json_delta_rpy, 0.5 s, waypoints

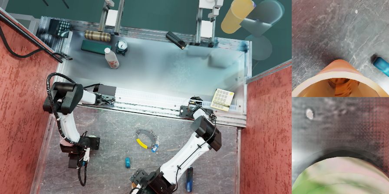R 254 -296 16, 1 -1 -100, 8 -100 1, 83. L 391 25 158, 34 -26 -90, -60 -80 0, 78. Camera 123 11 949, -19 -3 -98, -14 99 0

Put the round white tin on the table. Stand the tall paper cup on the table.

{"right": {"position": {"x": -5.8, "y": 0.9, "z": -12.0}, "rotation": {"roll": 0.5, "pitch": 1.2, "yaw": -0.4}, "grip": 0.78}, "left": {"position": {"x": 0.0, "y": -0.1, "z": -14.4}, "rotation": {"roll": 0.6, "pitch": 0.4, "yaw": -0.6}, "grip": 0.82}}
